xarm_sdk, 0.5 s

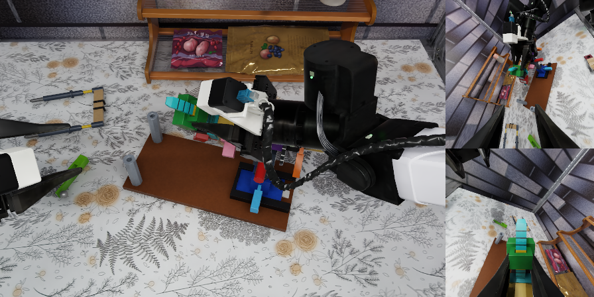R 301 19 217, 35 90 -26, 86 -20 48, 30. L 207 177 262, 51 -81 -29, -69 -19 -69, 50. Camera -30 4 590, 59 -2 -81, -2 -100 1
right.set_servo_cartesian([301.0, 18.7, 217.3, 118.4, -57.3, 134.0])
right.set_gripper_position(270)
left.set_servo_cartesian([207.2, 177.2, 262.5, -112.6, -41.4, -132.3])
left.set_gripper_position(444)

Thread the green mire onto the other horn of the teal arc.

right.set_servo_cartesian([302.7, 17.8, 214.0, 118.4, -58.5, 134.2])
right.set_gripper_position(246)
left.set_servo_cartesian([207.1, 177.1, 262.5, -112.5, -41.4, -132.4])
left.set_gripper_position(445)
